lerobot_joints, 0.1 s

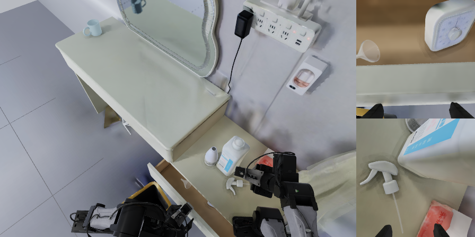R joints -3 34 39 -66 -11 -76, 158 -280 140, 47 17 -86, 87 -27 42, 46. L joints -100 129 29 48 -41 -40, 57 -28 -83, 56 -57 -60, -72 -70 -1, 72. Camera -117 -2 932, 56 2 -83, 3 -100 0
{"right_j1.pos": -3.5, "right_j2.pos": 34.0, "right_j3.pos": 38.9, "right_j4.pos": -66.1, "right_j5.pos": -11.1, "right_j6.pos": -76.3, "right_grip.pos": 50, "left_j1.pos": -100.2, "left_j2.pos": 129.4, "left_j3.pos": 28.7, "left_j4.pos": 48.4, "left_j5.pos": -40.6, "left_j6.pos": -40.5, "left_grip.pos": 78}

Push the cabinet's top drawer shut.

{"right_j1.pos": 3.3, "right_j2.pos": 42.5, "right_j3.pos": 33.0, "right_j4.pos": -63.7, "right_j5.pos": -9.2, "right_j6.pos": -82.1, "right_grip.pos": 48, "left_j1.pos": -93.5, "left_j2.pos": 135.3, "left_j3.pos": 34.8, "left_j4.pos": 63.7, "left_j5.pos": -42.5, "left_j6.pos": -26.7, "left_grip.pos": 78}
